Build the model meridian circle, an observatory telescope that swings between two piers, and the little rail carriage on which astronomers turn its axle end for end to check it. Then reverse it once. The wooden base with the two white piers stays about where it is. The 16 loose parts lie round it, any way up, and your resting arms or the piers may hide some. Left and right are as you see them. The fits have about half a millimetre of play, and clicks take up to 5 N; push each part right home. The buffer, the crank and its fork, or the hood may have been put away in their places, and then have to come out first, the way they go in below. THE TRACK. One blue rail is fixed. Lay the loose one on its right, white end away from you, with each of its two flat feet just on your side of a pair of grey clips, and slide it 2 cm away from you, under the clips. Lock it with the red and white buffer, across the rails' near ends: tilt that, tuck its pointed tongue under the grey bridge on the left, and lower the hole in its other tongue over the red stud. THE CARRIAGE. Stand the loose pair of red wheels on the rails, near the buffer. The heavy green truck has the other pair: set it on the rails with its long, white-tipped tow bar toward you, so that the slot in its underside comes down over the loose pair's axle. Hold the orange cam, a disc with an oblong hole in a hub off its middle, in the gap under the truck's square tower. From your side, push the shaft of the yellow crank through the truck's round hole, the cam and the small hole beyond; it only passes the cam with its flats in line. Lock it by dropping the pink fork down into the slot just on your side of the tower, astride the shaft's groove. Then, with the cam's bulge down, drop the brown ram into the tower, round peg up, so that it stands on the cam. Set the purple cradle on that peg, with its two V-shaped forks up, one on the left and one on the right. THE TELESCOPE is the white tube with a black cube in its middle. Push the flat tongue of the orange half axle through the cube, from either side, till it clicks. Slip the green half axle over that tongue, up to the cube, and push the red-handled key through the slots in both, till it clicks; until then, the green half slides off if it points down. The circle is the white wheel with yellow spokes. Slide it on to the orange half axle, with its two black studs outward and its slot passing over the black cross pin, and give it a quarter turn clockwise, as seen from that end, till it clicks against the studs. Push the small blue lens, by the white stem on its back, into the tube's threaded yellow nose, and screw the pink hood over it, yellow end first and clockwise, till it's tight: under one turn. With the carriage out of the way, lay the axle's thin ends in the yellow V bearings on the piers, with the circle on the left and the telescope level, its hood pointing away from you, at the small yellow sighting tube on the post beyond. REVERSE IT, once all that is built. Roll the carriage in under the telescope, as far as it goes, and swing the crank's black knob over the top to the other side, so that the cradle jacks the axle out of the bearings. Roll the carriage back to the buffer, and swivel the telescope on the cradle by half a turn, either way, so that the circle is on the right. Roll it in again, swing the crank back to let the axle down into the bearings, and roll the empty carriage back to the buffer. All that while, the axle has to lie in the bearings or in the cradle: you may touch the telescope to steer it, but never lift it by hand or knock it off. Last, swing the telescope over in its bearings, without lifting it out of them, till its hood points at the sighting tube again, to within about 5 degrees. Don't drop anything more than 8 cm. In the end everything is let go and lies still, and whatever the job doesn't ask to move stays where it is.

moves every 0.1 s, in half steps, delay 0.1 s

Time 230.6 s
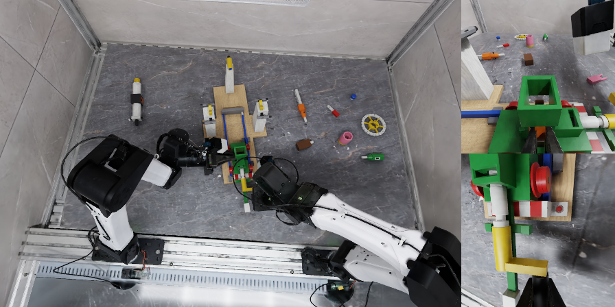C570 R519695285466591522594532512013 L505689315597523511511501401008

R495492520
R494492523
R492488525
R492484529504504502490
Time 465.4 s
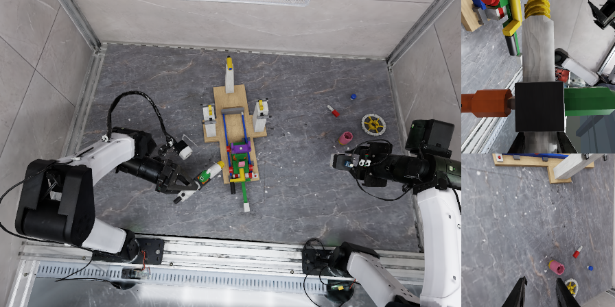C570 R574658302464583543509458590031 L477674286590526466529404504026

R505498492492502497500 L499510516518488475490
R504498494492500497500 L499508514515490479490
R504498494494500498500 L501504512511492483490
R502498494 L501502510509492485490
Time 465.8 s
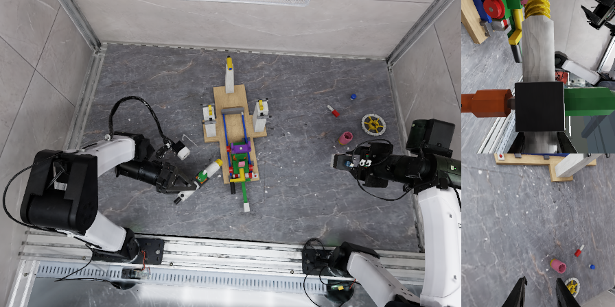C570 R574658301465584541509459591031 L476677288593522469522403499026

R502500494 L501502508507492487490
L500504506505492488490
L500506506503492490490
L503502508501492490490
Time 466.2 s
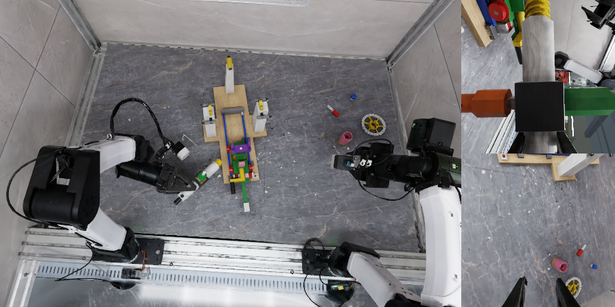C570 R574658301465585540509461591031 L475680288593521470521402496026

L502496506503494490490
L502492506501494490490
L502490506501494490490
L502488506501492490490
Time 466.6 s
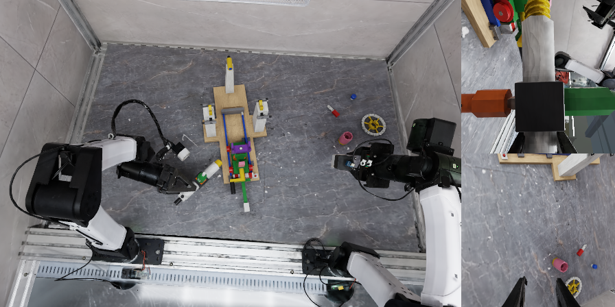C570 R574658301465585540509461592031 L475681288593521470521402496026

L502486506501492490490
L502488506499494492490
L502490504500496494490
L500492500
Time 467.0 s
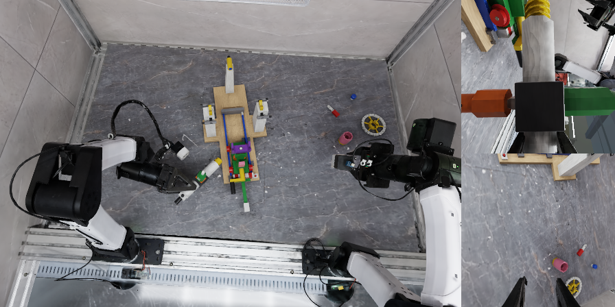C570 R574658301465585540509461592031 L475680289594519472518402495026

L500496500
hold
hold
hold
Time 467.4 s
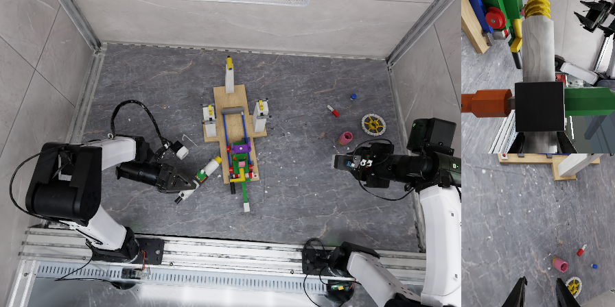C570 R574658301465585540509461592031 L475679289595517473516401495026

hold
L498508500
L498514500
L496516500
L496516500
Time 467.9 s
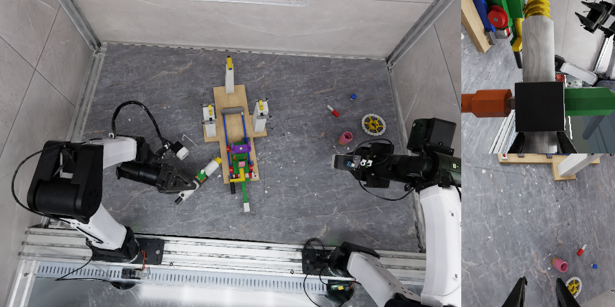C570 R574658301465585540509461592031 L475680289595516473516401497026

L496516498506502502490
L496518496506504504490
L496520496506504504490
L496524496504504506490
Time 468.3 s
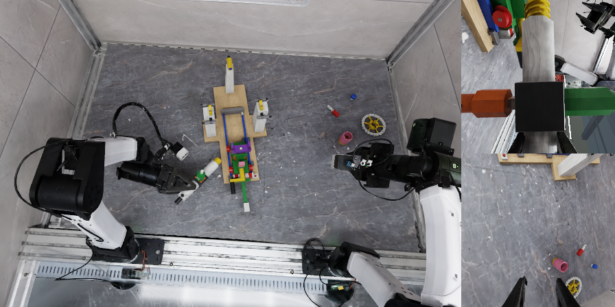C570 R574658301465585540509461592031 L475681289595516473516401498026

L494528494504506506490
L493528492507506508490
L493528492507508508490
L493524490507508510490
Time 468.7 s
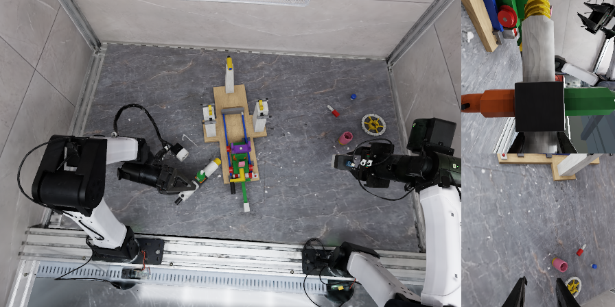C570 R574658301465585540509461591031 L475683289595516473516401498026

L493522492505508510490
L493520492505508510490
L493520492505508510490
L493520492505508510490
L493520492505508510490
L493518492505508508490
L493518492505508508490
L493518492505508508490
L495518492505506508490
L495516492505506508490
L495516492505506508490
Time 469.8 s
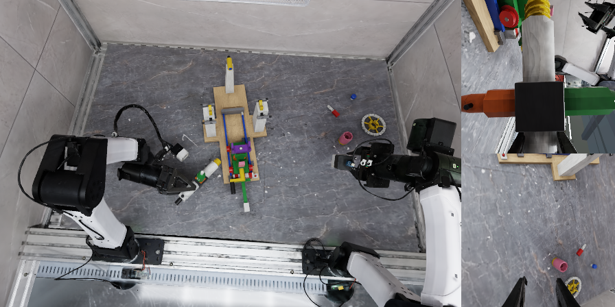C570 R574658301465585540509461591031 L475683289595516473516401498026

L495516492505506508490
L495516492507508508490
L495518492507508508490
L493518492507508508490
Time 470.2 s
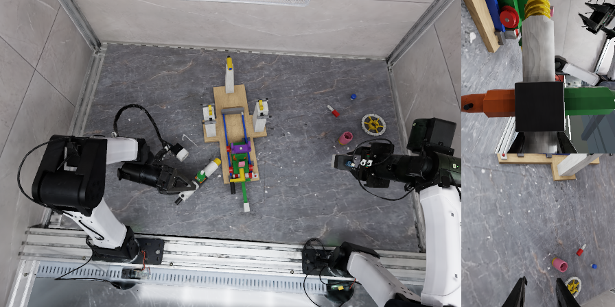C570 R574658301465585540509461591031 L475683289595516474516401498026

L498508496502504504490
L500498502498500500490
L504476500
L508454497
L512434495
L516414499
L516426501497496492490
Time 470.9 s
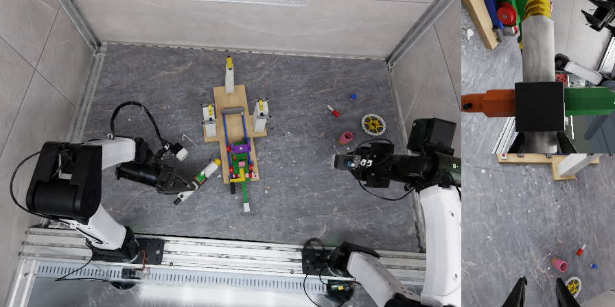C570 R574658301465585540509461591031 L475681288594520472520402496026

L514444503493496490490
L510460501489494491490
L510464503491494491490
L510464503493494490490
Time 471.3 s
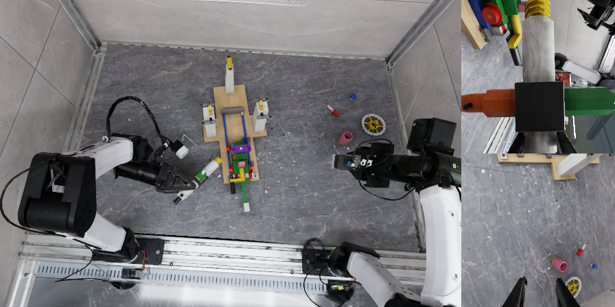C570 R574658301465585540509461591031 L475677288594521472521402495026

L510464503495494488490
L510466505497494488490
L509470507497494488490
L507476510499494490490
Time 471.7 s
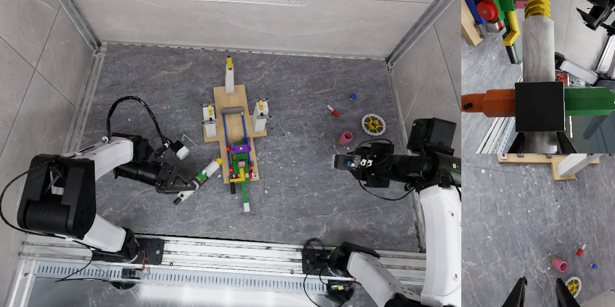C570 R574658301465585540509461591031 L476675287594520471520402498026

L505484508501496492490
L502492506502498496490
hold
hold
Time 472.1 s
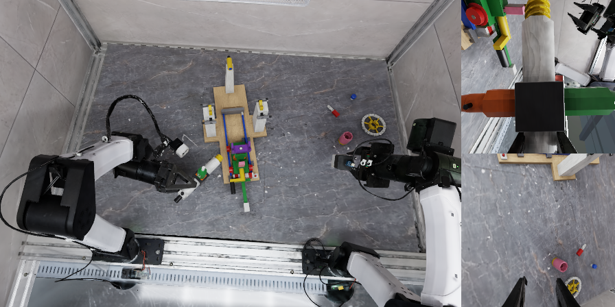C570 R574658301465585540509461591031 L477672289595516473517401499026

hold
hold
hold
hold
